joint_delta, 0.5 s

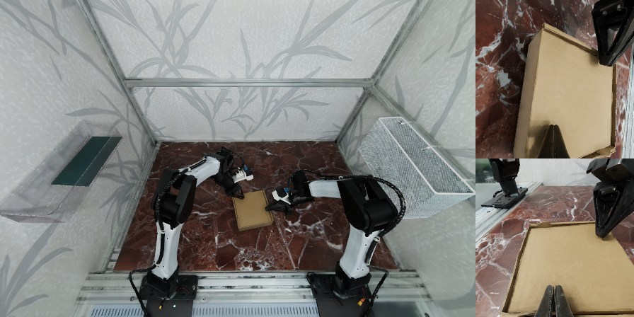R joints 14 114 56 -27 -71 -82, 275 -76 64, -20 93 -31, 98 19 -6, 0. L joints -23 125 93 -58 42 40, 332 40 64, -27 -61 -74, -81 -27 52, 0. Camera -49 60 798, 64 0 -77, -1 -100 0

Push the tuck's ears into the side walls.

R497497499527537507500 L501451499479511510500
